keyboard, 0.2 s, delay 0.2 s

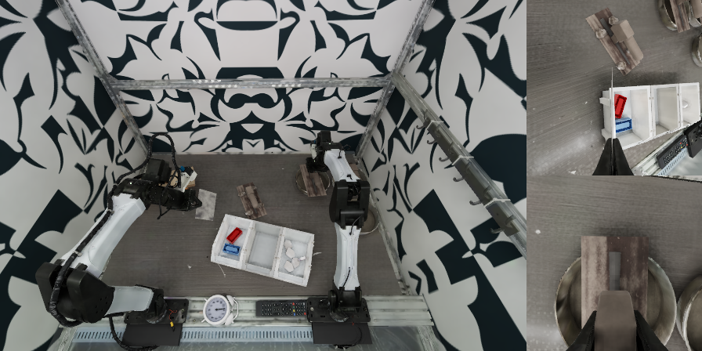R 233 804 682, -5 91 41, 99 1 11, 31. L -229 678 418, 50 81 31, 86 -44 -26, 2. Camera 897, 0 78 63, 100 0 0

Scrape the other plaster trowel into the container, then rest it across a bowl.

R> z28 L> x2
